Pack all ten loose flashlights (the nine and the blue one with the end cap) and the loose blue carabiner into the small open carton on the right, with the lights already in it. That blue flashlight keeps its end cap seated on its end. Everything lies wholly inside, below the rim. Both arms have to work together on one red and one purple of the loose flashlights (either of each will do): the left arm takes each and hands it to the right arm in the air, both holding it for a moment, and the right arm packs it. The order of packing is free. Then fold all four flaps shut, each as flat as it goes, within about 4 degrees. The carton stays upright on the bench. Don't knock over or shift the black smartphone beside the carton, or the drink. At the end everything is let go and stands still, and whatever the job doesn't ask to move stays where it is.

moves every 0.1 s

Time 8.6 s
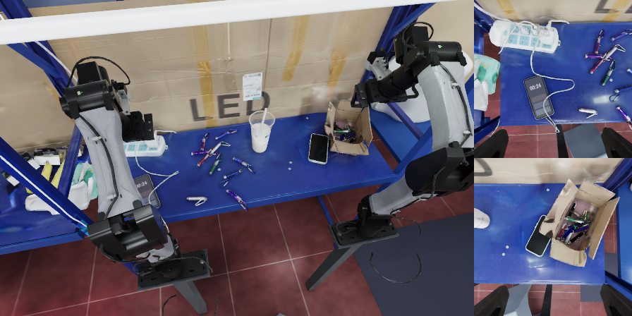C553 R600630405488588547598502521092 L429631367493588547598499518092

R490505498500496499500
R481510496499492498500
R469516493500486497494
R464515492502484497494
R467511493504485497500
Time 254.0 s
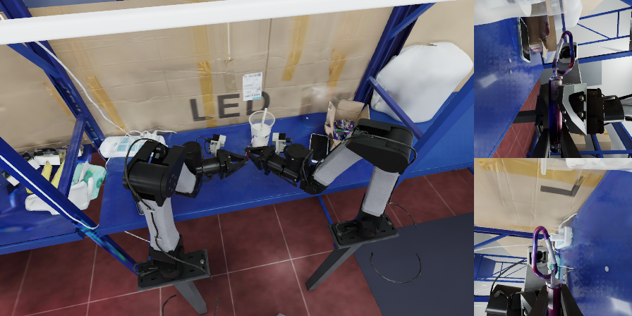C553 R508671390417508556516598509012 L509673380596507527511402485011

R500501500500500500489
R500501500500500499489
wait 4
L500499500501500500521
L500499500501500500521
L500499500501500500517
R500498500
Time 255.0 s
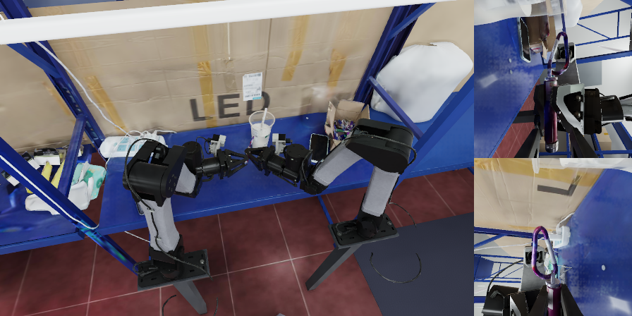C553 R508672390418510556517598507012 L509673380596507527511402485031

R500496500
R500496500
R512494498 L487498499
R524493496500500499490 L474497497
R536493498498501493490 L462495495500499506500
R544493503497502487490 L456495493499498512500
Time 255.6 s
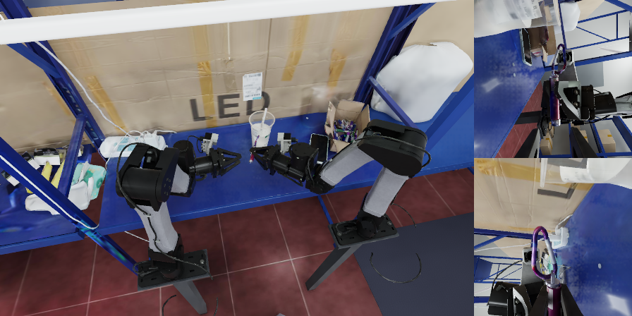C553 R514669391419511557519598507012 L501670380595508531514403481031

R537498505496502486490 L465498490497500513500
R538512504493501479490 L468503489494500518506
R540525503489501473490 L467510490490499521506
R544523506487501470490 L463509487489497525506
R544514507488501470490 L458505485490495528500
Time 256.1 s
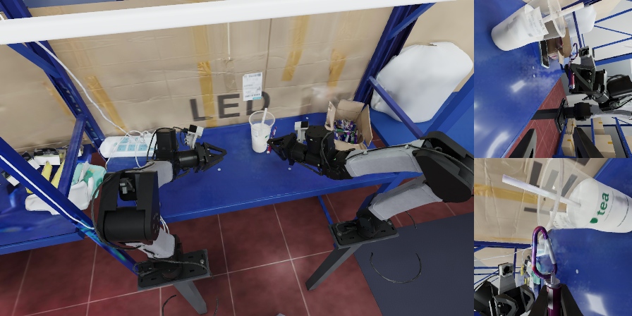C553 R529665396427531561539592500012 L488666380589527536536409479038

R543513506488501470490 L455503482490494530505
R545518502486501469490 L454502480490494531500
R547520500486501468490 L457504477489494531505
R548517500486501469490 L461506476489495529500
R549513500487501470490 L461504478489494528500
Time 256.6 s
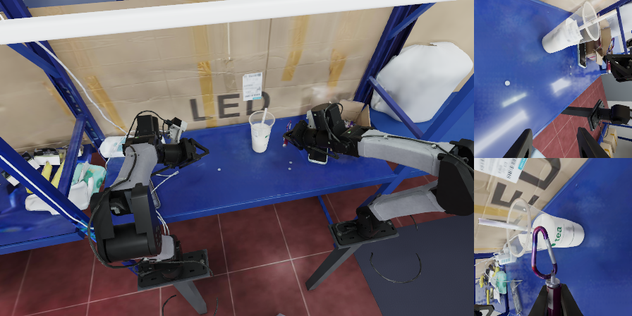C553 R544665402445560558566574487012 L472663378569558543569429485045

R549511501487501470490 L459499482491494528500
R550513502487502470490 L458496484493493528506
R552516503486503469490 L457494485494493527506
R555516502486503468490 L456494485494492527506
R556513503487504468490 L455493486494492527500
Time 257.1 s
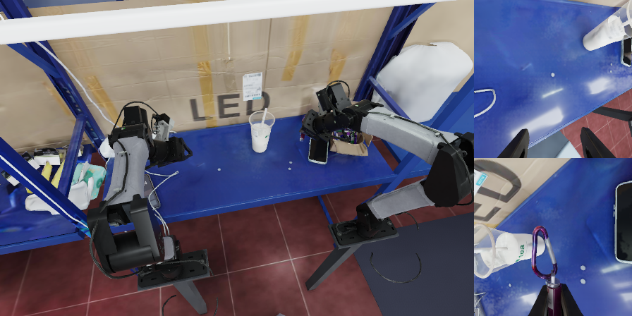C553 R559664408469580552585548477012 L457660374541578547590457493052

R556511504488504471490 L458493487494492526500
R557511506489504474490 L460492487495493524500
R553511505490503478490 L465493488495493520500
R550511508491502484490 L467492489496494518506
R547511511493501489490 L470492490496494517506
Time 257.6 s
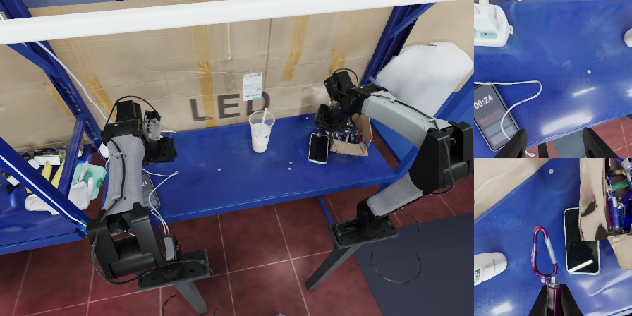C553 R577666414491589545592525469012 L444658372516587547598482499057

R547510516494502493490 L470491491497494516500
R533509510495500496490 L476491492497495512500
R527508512496499501490 L480492493497495509500
R526509514496498505490 L484492494498496508500
R532509521497499507490 L485493495498496507500
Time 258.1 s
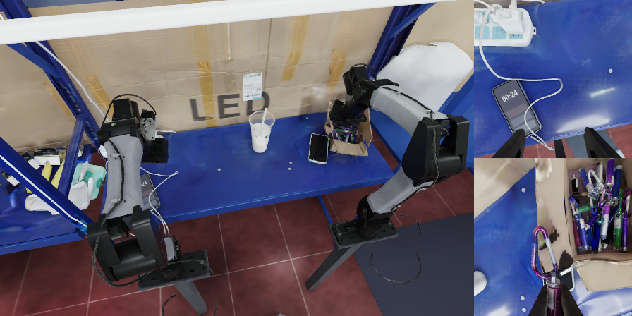C553 R592669421494591542591522464012 L438657371503588547600496502058

R523507518498498506490 L487493495498496505500
R517506517500497506490 L490494496498497503500
R513503518502497507490 L493494497498497502500
R515503519502498507490 L495494497498497501500
R516503518502499506490 L495494497498497501500
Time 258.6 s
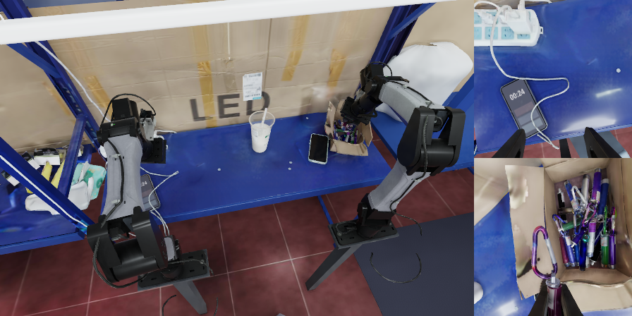C553 R602671427489591540589527462012 L436656370499589546600500503058

R511502516502499505490 L496495497
R507501513502498504490 L497497497
R506501511502499504490 L498501497
R506501510502499504490 L499502498
R507502509501500503490
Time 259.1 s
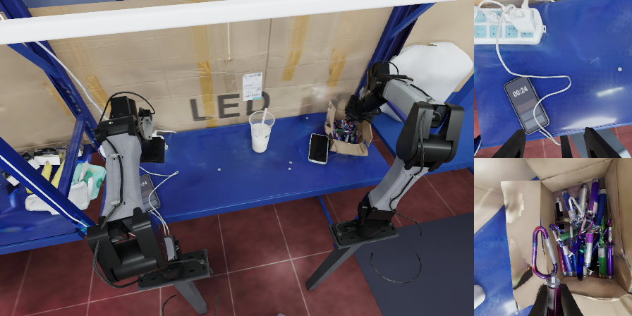C553 R605672430486590541588531463012 L436655369497589545600501505058

R507502510501500503490
R507502510501500503490 L499501502
R505502508501499503490 L499502502
R503502506 L500501501
R501501504 L500501501
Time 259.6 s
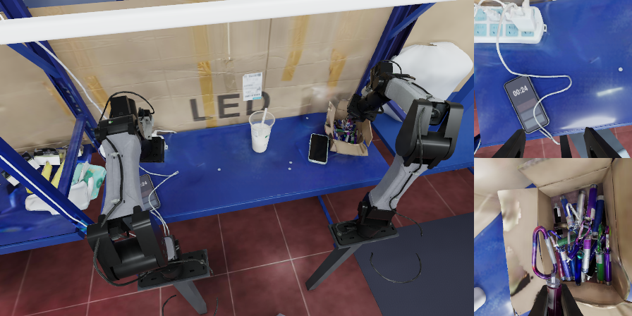C553 R607672432484590541587532463012 L435655369497589545600500506058

R500501504
R501501504
R501501503
R501500502
hold
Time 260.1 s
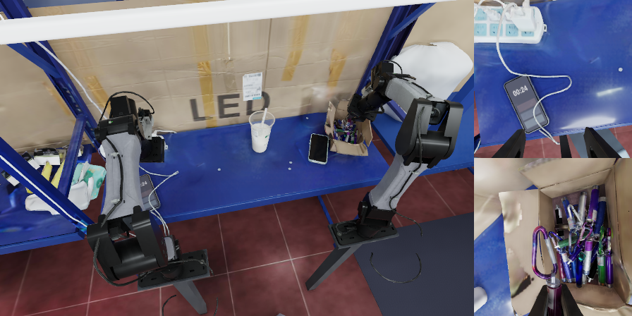C553 R607672432483589541587534464012 L435655369497589545600500506058

hold
hold
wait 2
R498509501500498499490
R496518502500496499490
R493532503499494498490
